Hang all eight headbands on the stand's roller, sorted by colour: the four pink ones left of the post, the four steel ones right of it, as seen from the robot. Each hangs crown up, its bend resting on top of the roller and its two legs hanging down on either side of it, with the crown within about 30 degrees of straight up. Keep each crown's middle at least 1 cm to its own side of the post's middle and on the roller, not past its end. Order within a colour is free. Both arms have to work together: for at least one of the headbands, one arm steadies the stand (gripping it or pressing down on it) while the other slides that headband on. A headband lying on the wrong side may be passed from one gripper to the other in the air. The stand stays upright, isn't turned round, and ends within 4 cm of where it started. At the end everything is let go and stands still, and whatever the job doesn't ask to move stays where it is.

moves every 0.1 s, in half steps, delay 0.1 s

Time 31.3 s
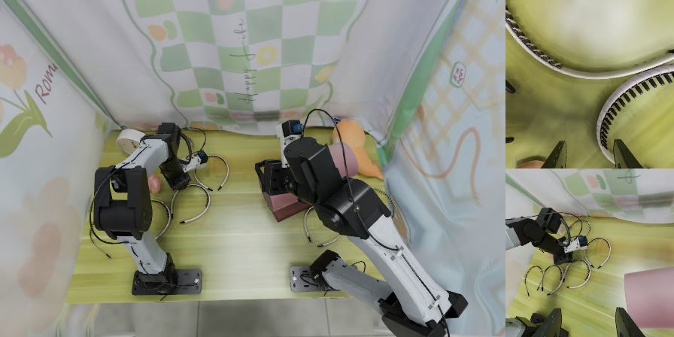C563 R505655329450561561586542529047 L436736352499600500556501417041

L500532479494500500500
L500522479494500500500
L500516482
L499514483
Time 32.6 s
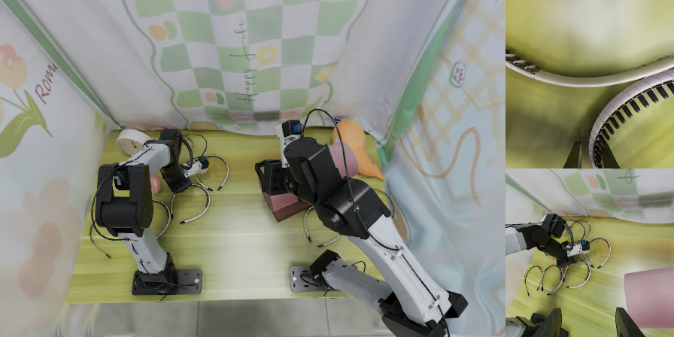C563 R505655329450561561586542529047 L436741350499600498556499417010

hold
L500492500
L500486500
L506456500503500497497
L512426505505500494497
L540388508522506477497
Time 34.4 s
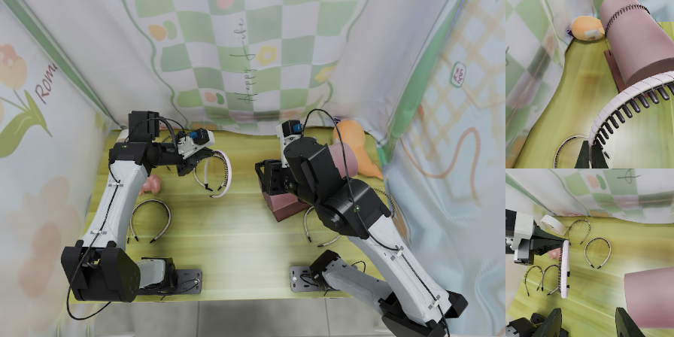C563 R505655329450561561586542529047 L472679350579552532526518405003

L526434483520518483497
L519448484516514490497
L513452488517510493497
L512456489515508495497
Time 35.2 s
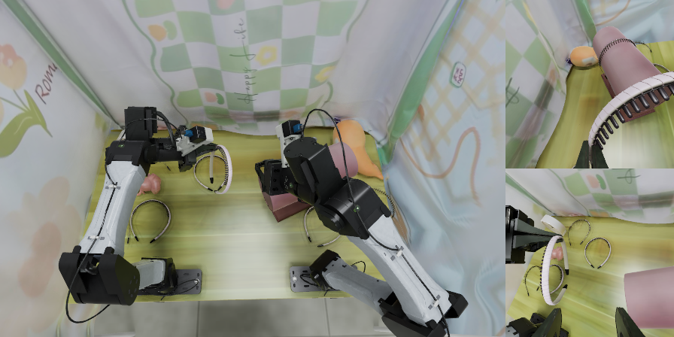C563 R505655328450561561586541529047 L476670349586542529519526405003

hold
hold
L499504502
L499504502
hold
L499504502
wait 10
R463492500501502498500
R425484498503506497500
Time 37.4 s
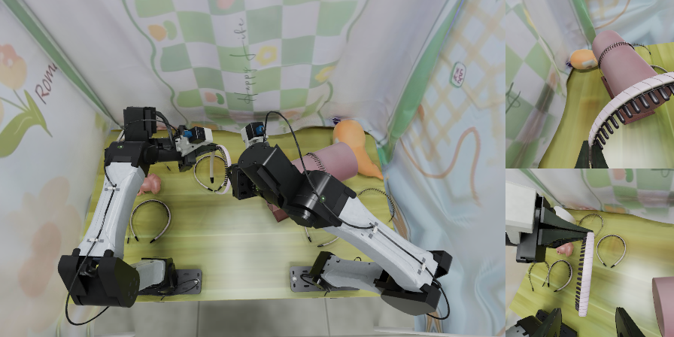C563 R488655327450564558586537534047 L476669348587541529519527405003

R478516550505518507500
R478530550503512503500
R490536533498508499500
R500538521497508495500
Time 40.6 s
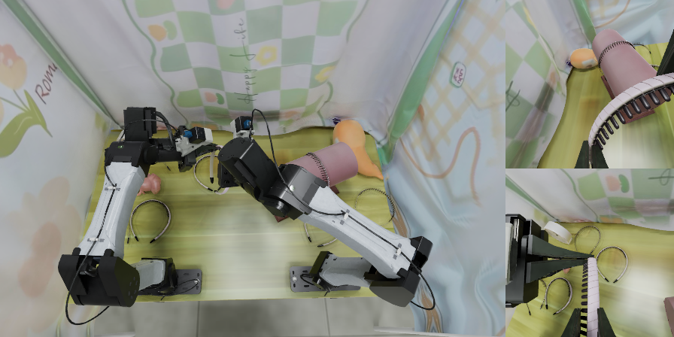C563 R482659335454561564588539527015 L476669348587541529519526405008

L468490491499498502517
R503498500 L448486484497498503500
R504514490502502491490 L420496489499486510500
R507530480503502484490 L406510493503478518500
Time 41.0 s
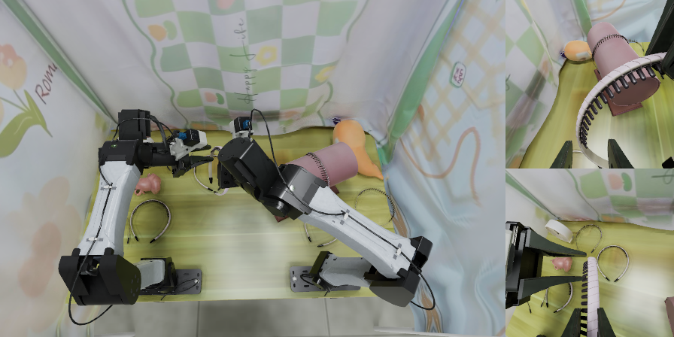C563 R482659335453561564588538528015 L470672345585545527521517404031

R521568455509500462490 L395550484492464528510
R538600435514502444490 L386580473483454538510
R557600428529498433490 L384608450469446542505
R572582435546498431490 L382620441461442543500
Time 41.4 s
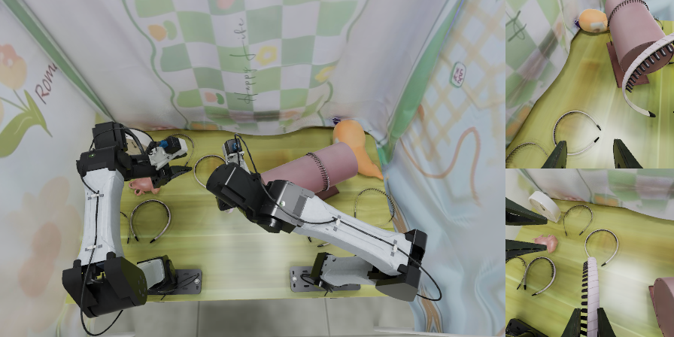C563 R482672324463570562592517535015 L454680342572557539538514409040

R572548456554498444490 L385622428455442543500
R563522475556498456490 L387622416452440540500
R545498499544504480490 L396618400449438538500
R532486512529508494490 L403616389447438536500
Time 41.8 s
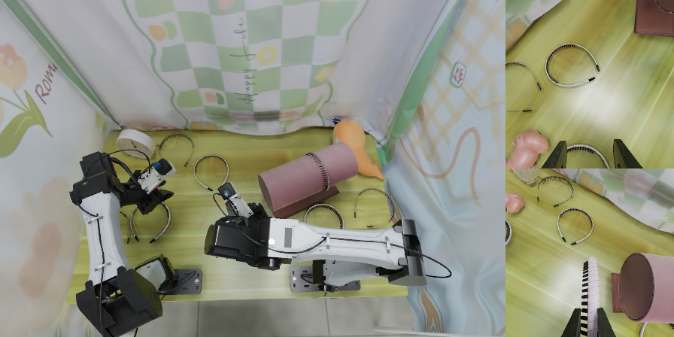C563 R490683313479565573587479544015 L437700330546578541562505422041

R523484517520510501490 L418604387447442534500
R516488512513508500490 L428594388450446531500
R515494507510506501490 L452560421463462521500
R513496506507506501490 L470528455477478514500
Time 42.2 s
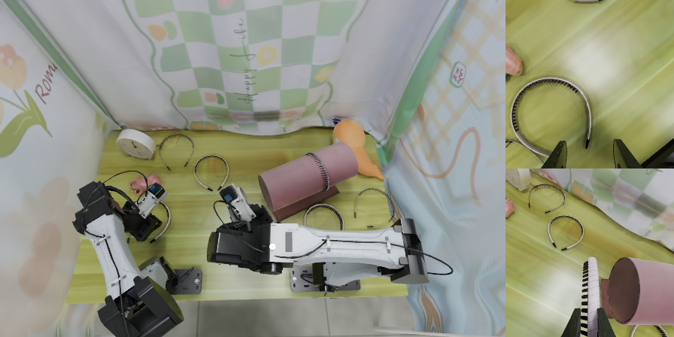C563 R492682314481559578587474541015 L426716313523593530581499441041

R512498505506506502490 L483508480488488508500
R507498501 L490504487493490505500
R504500501 L494502489495492503500
L495502490496492502500
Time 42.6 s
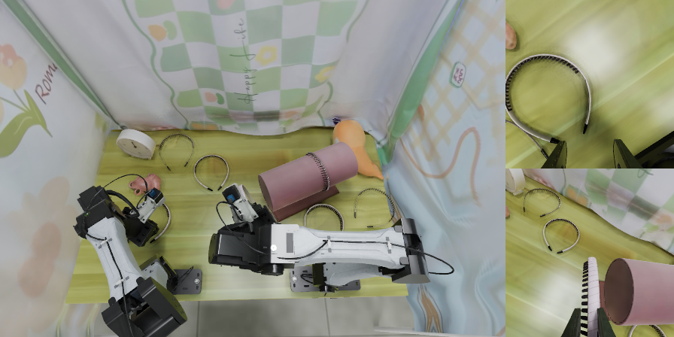C563 R493681315483557580589473538015 L423718310518595526584499445041

L495502493497494500500
L498500496
hold
hold
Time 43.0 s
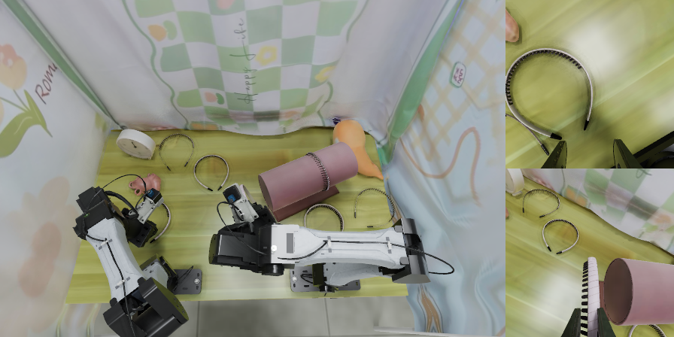C563 R493681315483556581589473538015 L422719310516595525585499448041

hold
hold
R490540515503500487490 L505522504
R480578530508500475490 L508542509
R481600537512498465490 L512556510
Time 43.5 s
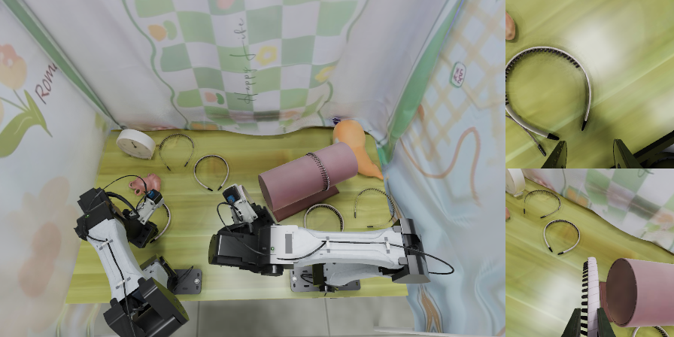C563 R492684316483556581589474537015 L423721309516596525586499448041

R490600539512498458490 L515558513
R511564536510496467490 L514556512
R529536533508496475490 L515552510
R540504530506496484490 L511542509
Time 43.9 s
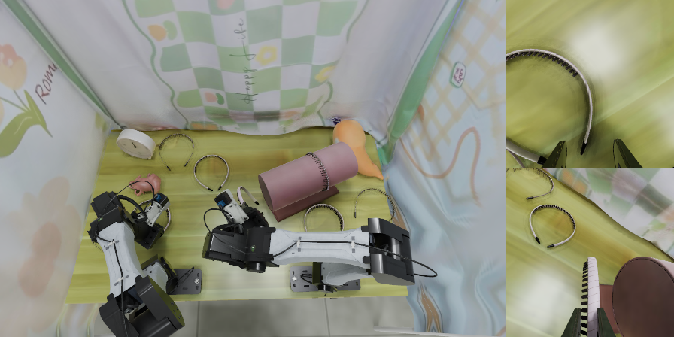C563 R491700321491554584584459535015 L424730311515595526586501448041

R542482525504496490490 L511534509
R528454519502496494490 L506526511
R515440513501496493490 L506524511
R505428507500496494490 L506522511
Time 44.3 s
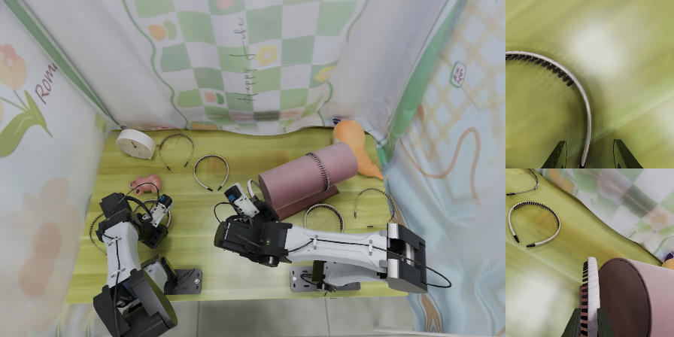C563 R498697325494552585582454534015 L425736312516595526586500449041

R492412506 L506522511
R493424508500496506490 L508520509
R496440510500498506490 L506516508
R510458513499498507490 L505510507
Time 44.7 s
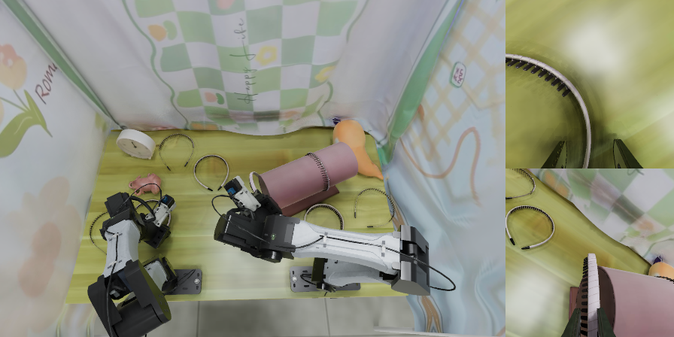C563 R499688326494553584581453535015 L426740313516596524586498449041

R523466517498498511490 L502504507
R533474520495498522490 L503502505
R538488520489496528490 L503502505
R539506516484494531490 L503502505
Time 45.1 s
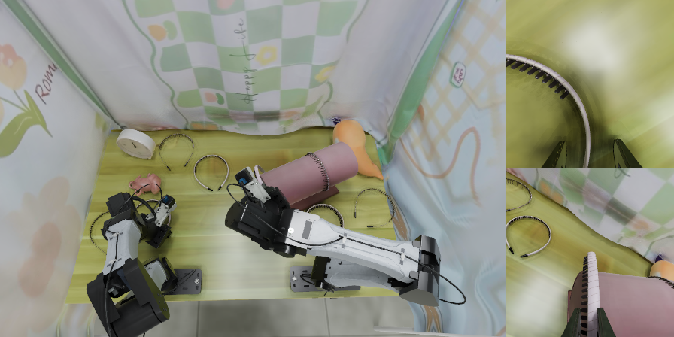C563 R504684329490554584587463534015 L426740313516596524586498450041

R532514512478490534490 L500502506
R529520512477486536490 L502502504
R528522511477484539490
R532522512482480530490
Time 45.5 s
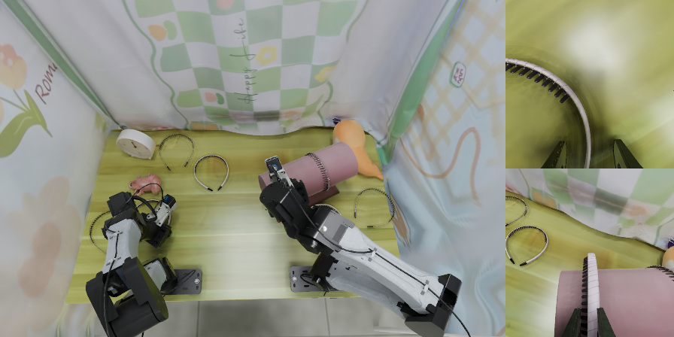C563 R515684333483557580594486530015 L427741314516596524586498449041

R532516515486476522490
R534512519492472512490
R536504520496470507490
R528506519500468503490
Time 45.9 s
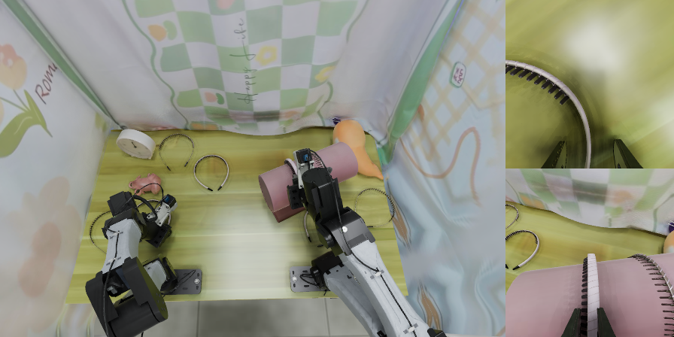C563 R529687338479559578596500526015 L427741314516596524586499448041

R521506515503468503490
R498506509503470503490
R482502503502472501490
R476496500503478503490
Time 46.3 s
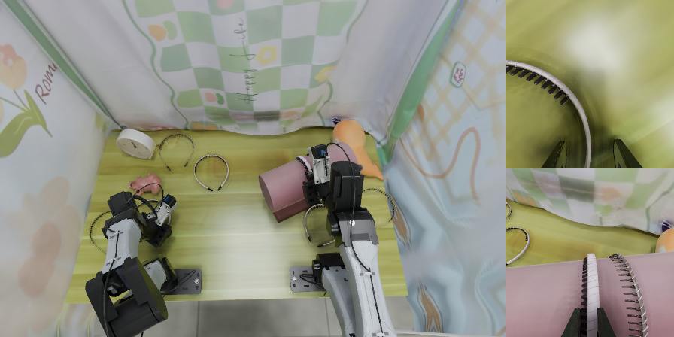C563 R536688340475560576595500531015 L427741314516596524586499448041

R480496501503484503490
R483496501503486503490
R485496503503488503490
R487498502500490503490
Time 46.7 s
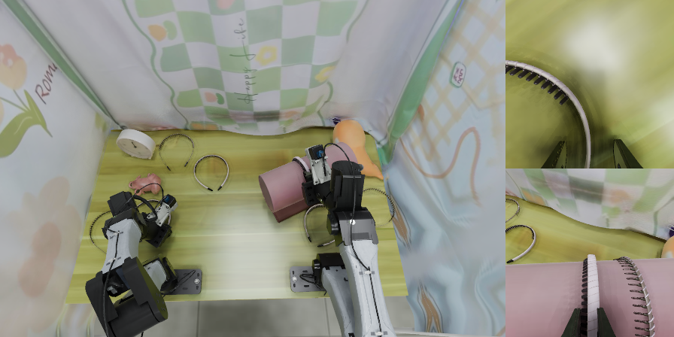C563 R534688340471559575593500536015 L427741314516596524586499448041

R492498501
R496498502
R499496502
R500496500
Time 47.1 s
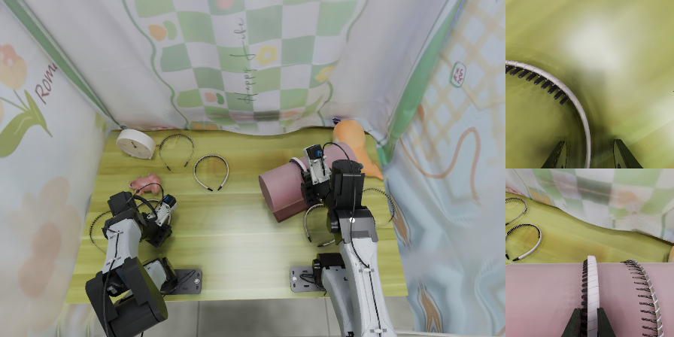C563 R533688340468559574592501539015 L427741314516596524586499448041

R502496501
R502496501
R502496501
R502496501
R502496501
R502496501
R502496501
R502496501
R502496501
R502496501
R502496501
R502496501
R502496501
R500496500
R501492498501502498514 L500500500500500500460
R502490494501502498512 L500500500500500500460
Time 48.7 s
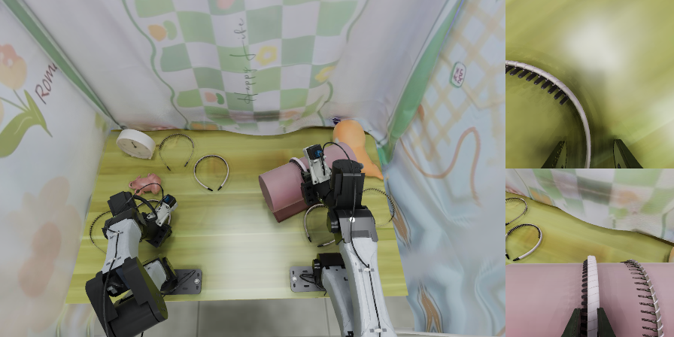C563 R533688340468559574592501539016 L427741314516596524586499448028

R503474484500502503509 L500500500500500500484
R504464471496500505500
R482428466491502516522 L500492500
R456400465488500529522 L500486500
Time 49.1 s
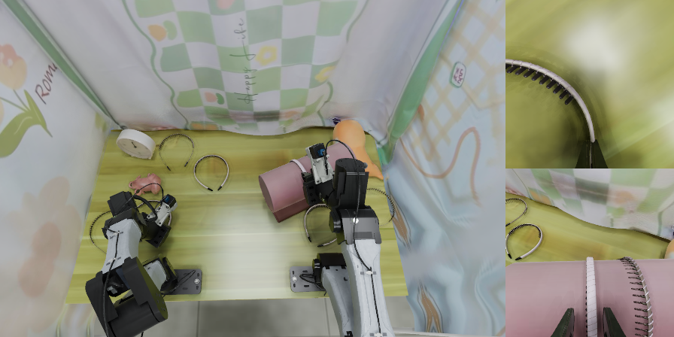C563 R534684338469561573593503538032 L426741314516596524586499448003

R431374464478502544510 L507458501503500500498
R416374462466506555500 L512428508507502498498
R424398466463508550500 L541406522526508491498
R442424469465514544500 L568396535543512484498
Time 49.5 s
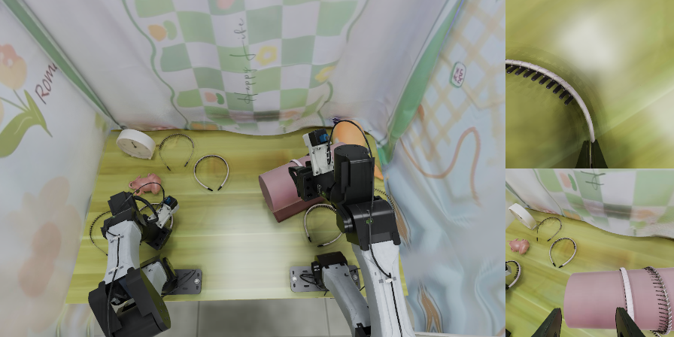C563 R523661331455559567589523540047 L429736311518596522585496447003

R472466481474514527500 L611396540554526468498
R488492492481512516500 L637396544558534455498
R498510496486508507500 L650386547555542445498
R498512496490506502500 L655382544551546438498
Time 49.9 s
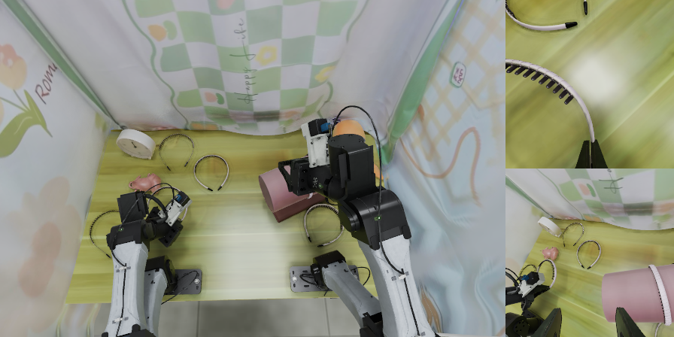C563 R518653329448559562586540533047 L445722317534583544574505433003

R498512496494504500500 L654376527546552434498
R498512496 L651370512542554433498
R503510497 L644370487537560439498
R503510497 L637378467531564445498
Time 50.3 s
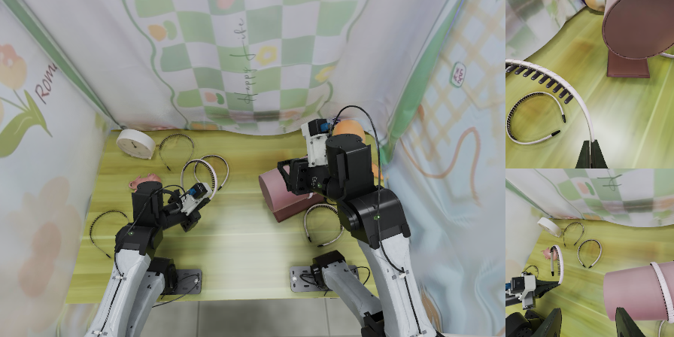C563 R518653328449560562586541531047 L470701326570550552553514416003

R500508497 L627384448531566452498
R501508498 L620390437531566458498
R500508500 L576434449514544475498
R500508500 L532478469496522489498
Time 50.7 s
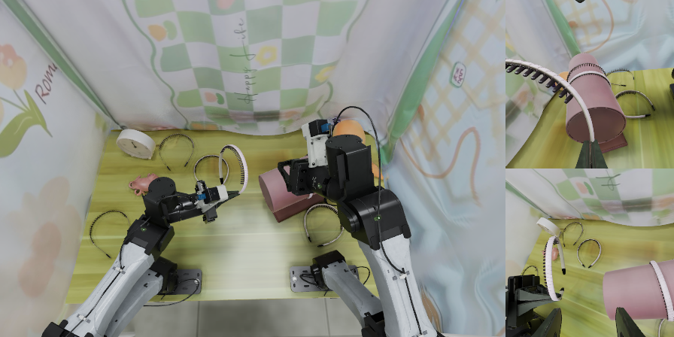C563 R518653328449560562586541530047 L491680320594517531526527407003

R500506500 L506492490494508498498
R500504500 L502490494
L501490496
L501488496
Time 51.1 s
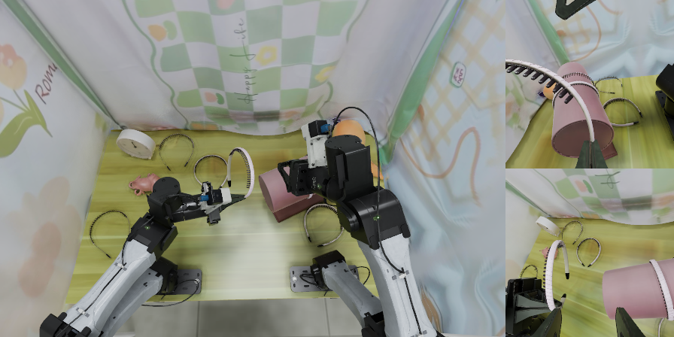C563 R518654328450560562586541530047 L493680318596515525521524405003

L500488497
L500490500
L500488500
L500488503
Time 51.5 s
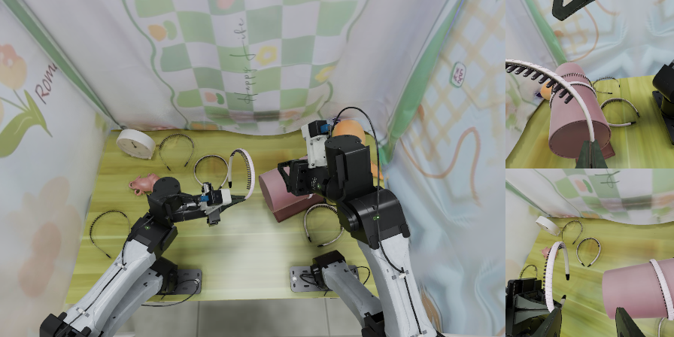C563 R518654328450560562586541530047 L494680317596515524520524405003

L500490503
L499494502
hold
hold
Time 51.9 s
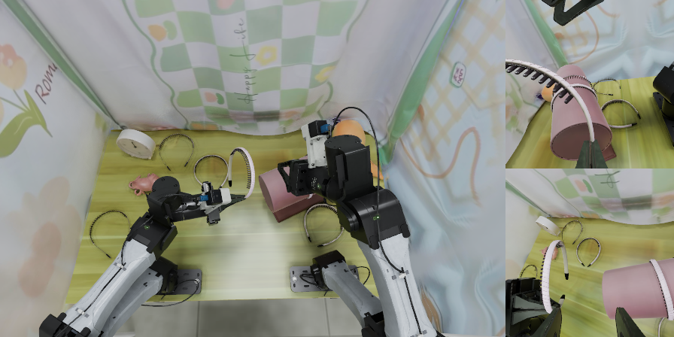C563 R518654328450560562586541530047 L494678317596515524520524405003

hold
R463496500498500499500
R428490498496502499500
R414490511494510500500
R424484527500522503500
R448488539503526505500
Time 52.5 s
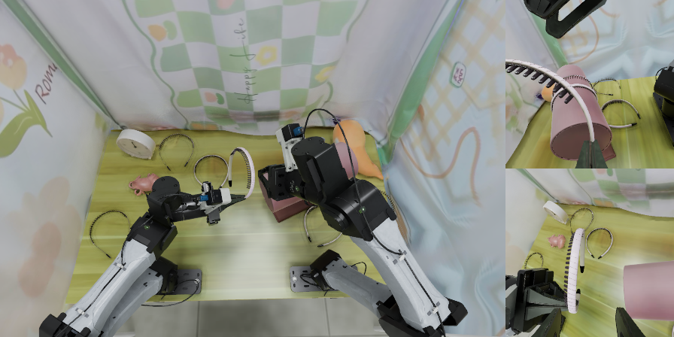C563 R505657326447565554585540535047 L494678317596515524520524405003

R462496547505522507500
R474504549505518507500
R475518542503510505500
R482522527500506500500
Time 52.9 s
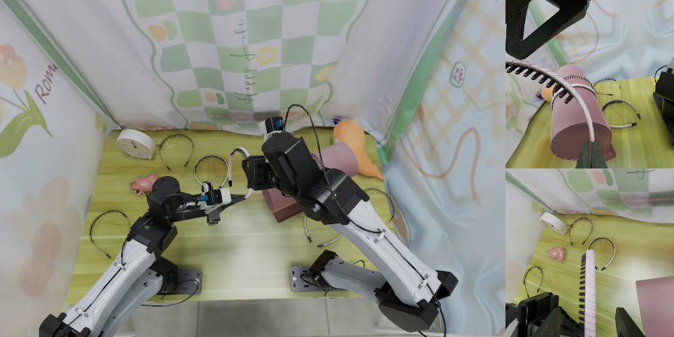C563 R497658332451564559587541529047 L494678317596515524520524405003

R491512516
R496498510
R498496509
R498496509
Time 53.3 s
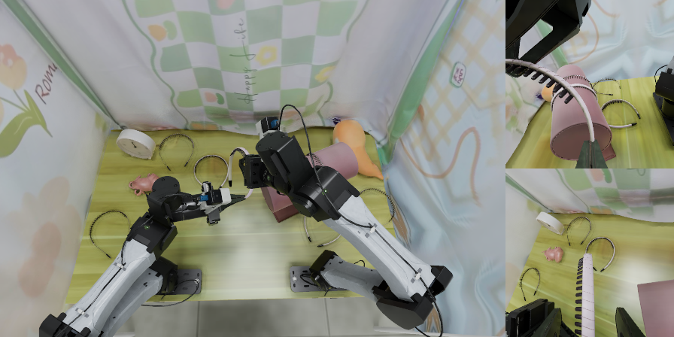C563 R496661334452565559587540528047 L494678317596515524520524405003

R496496507
R498498506
R499498504
hold
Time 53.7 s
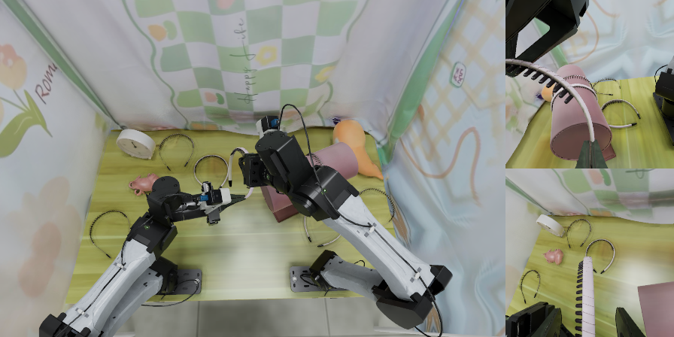C563 R496660335452564560588540527047 L494678317596515524520524405003

hold
hold
R500498500502500501460
R500498500502500501460
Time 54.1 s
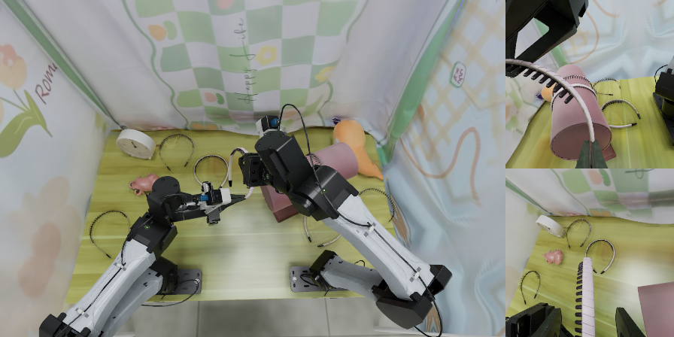C563 R496660335452564560588540527037 L494678317596515524520524405003

R500500500500500500475
R501500498500500500485
R501500498500500500485
R501500498500500500485
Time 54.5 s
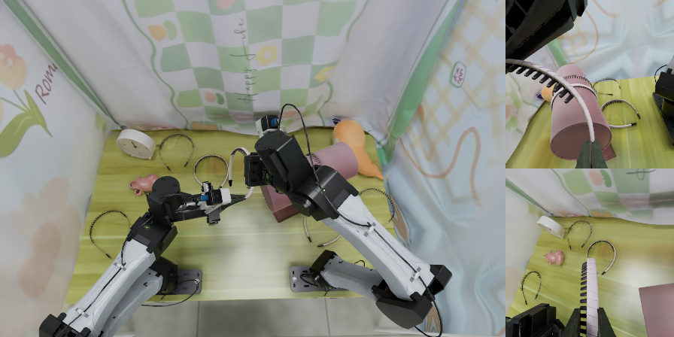C563 R495660335452564560587541527016 L494678317596515524520524405003

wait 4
L496498499500500500530
L490498499500498500530
L470498498497498500518
L450496499494496500500
R495508488499500492490 L446492517482490503500
